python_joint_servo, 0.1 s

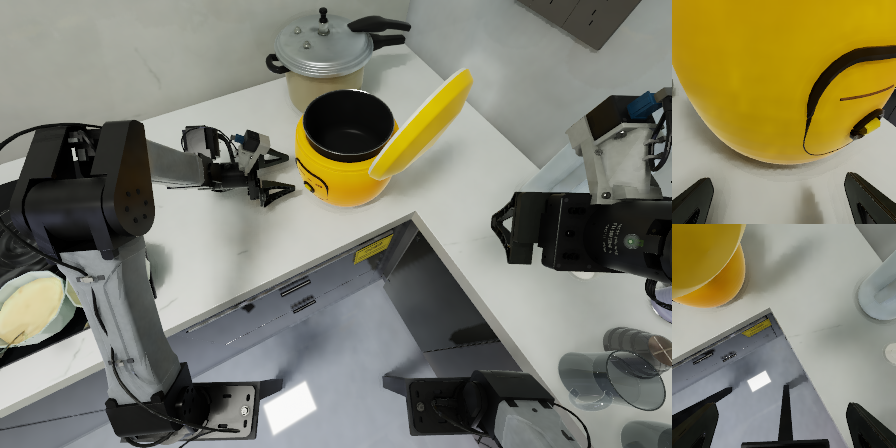R joints -3 53 74 -77 0 0, 202 -239 285, 55 -2 -83, -4 -100 -1, 92. L joints 5 135 78 1 77 53, 463 103 48, 20 -96 -19, -98 -21 5, 92. Camera 61 1 562, 46 -2 -89, -2 -100 1
right.servo_j([-0.054, 0.926, 1.291, -1.351, -0.007, -0.003])
right.gripper.move(0.092)
left.servo_j([0.081, 2.361, 1.359, 0.010, 1.344, 0.928])
left.gripper.move(0.092)

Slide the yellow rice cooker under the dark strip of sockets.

left.servo_j([0.084, 2.385, 1.394, -0.009, 1.365, 0.974])
